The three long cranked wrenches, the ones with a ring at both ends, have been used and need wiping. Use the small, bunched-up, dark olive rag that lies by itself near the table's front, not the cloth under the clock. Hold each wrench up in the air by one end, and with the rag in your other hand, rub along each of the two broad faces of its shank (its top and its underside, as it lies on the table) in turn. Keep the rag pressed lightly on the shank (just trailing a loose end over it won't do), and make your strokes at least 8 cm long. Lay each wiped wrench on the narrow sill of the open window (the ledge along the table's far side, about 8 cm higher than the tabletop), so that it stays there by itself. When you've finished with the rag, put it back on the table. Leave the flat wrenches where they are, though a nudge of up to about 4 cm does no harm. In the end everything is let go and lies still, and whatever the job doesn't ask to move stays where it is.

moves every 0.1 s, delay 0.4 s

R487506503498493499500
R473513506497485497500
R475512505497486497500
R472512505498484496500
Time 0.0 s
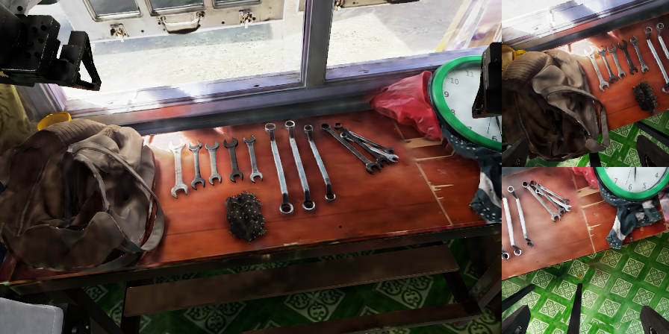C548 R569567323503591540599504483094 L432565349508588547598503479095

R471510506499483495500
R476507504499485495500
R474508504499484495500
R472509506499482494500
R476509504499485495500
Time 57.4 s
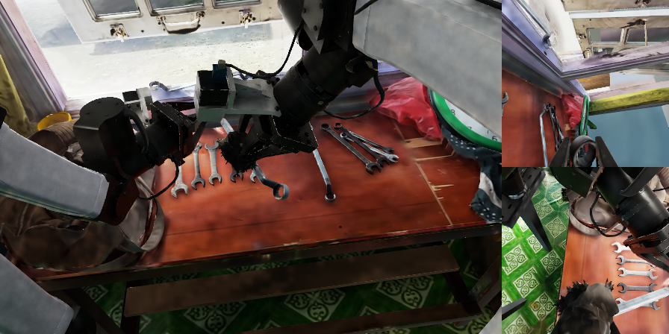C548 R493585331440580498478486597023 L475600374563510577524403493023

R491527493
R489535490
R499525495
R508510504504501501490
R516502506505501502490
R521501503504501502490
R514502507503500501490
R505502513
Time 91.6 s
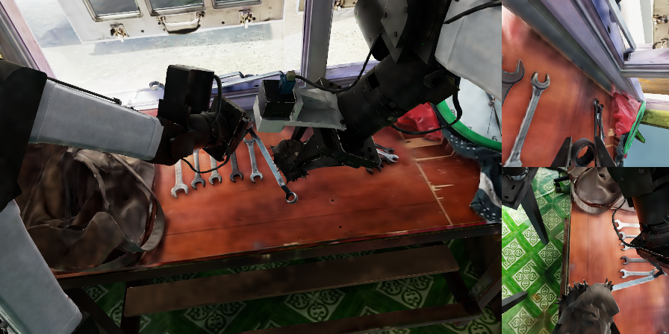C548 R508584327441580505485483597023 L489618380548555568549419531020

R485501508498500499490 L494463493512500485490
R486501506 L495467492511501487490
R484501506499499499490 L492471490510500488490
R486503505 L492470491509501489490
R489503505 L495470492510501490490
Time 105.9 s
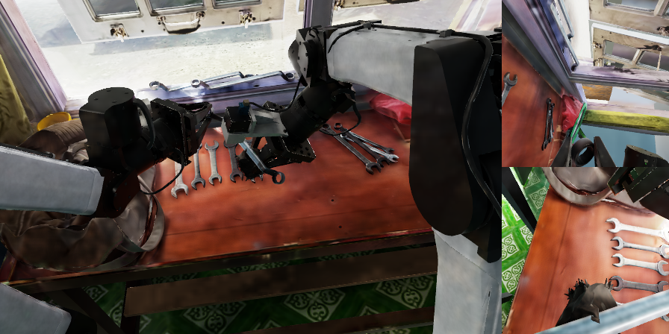C548 R496611349440580492470486594023 L476601373556521580512402518020

R487483512504499503490 L495500502
R480483525504499503490 L496501502
R473485537504499503490 L497501501
R476487532504499503490 L502502498
R476488532503500503490 L506502496499503500490
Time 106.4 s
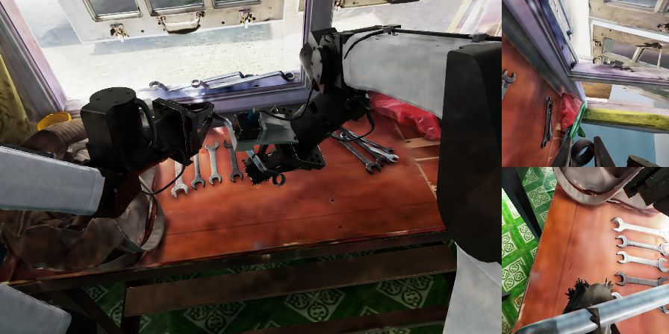C548 R499609345439579495470483594023 L477601373556521580512402518020

R476489533502500502490 L507502496499504500490
R478489530503500502490 L506502496499504500490
R479491528502500502490 L506502496499504500490
R482493524 L506501496499503499490
R484493523 L505500497
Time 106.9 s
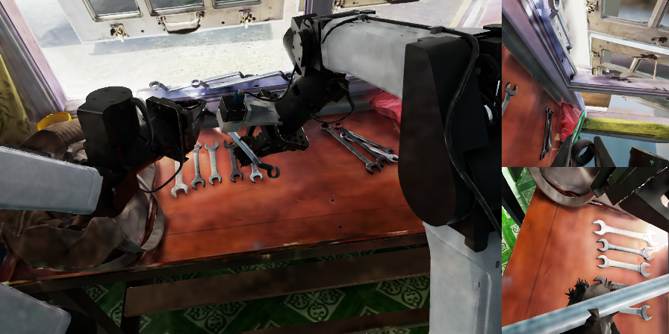C548 R493609356439579495469482593023 L473600375551521584512402517020

R488495516 L503500498
R495492496
R500488485
R506487471
R510479466505501503490 L498498501
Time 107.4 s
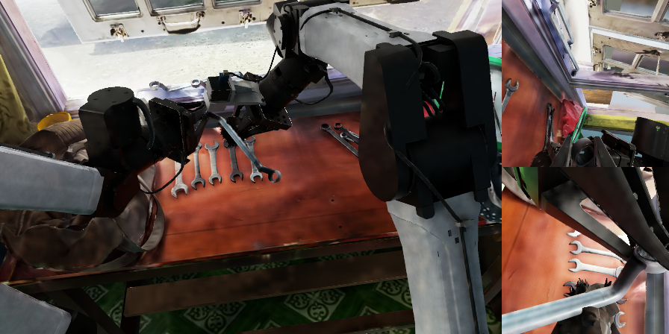C548 R488609367439579496469480593023 L475601374553522582513402518020

R508472479508501504490 L498498501
R508472482510501504490 L498498501
R509475478508500504490 L496500502
R507478478507500503490 L496501502
R508475481508500504490 L497501502
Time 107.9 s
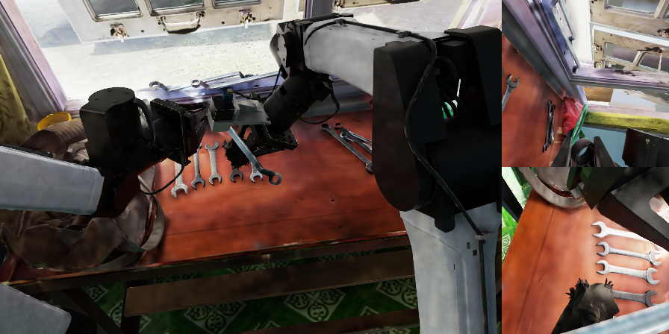C548 R491612356440580490469488594023 L476601373555522581512402518020

R507477482508499504490 L497501502
R506479485507499504490 L497501502
R504480491507499504490 L497501502
R505488505506499503490 L495501502
R507495513505498503490 L495501502
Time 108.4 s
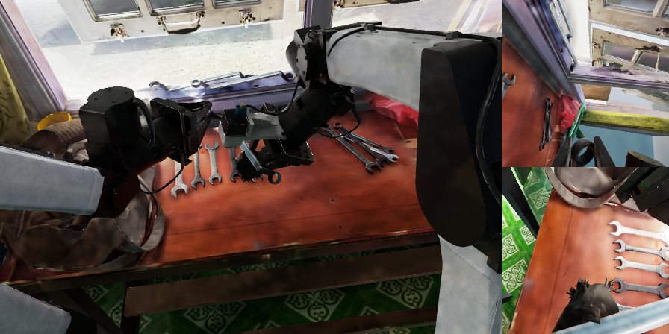C548 R496610346440580493470486594023 L476601373556521580511402518020

R508499518503498503490 L496501502
R505500516502499502490 L498500501
R513489516500503500490
R520474514499506499490 L504500497500503499490
R518473513500505499490 L504500497500504499490
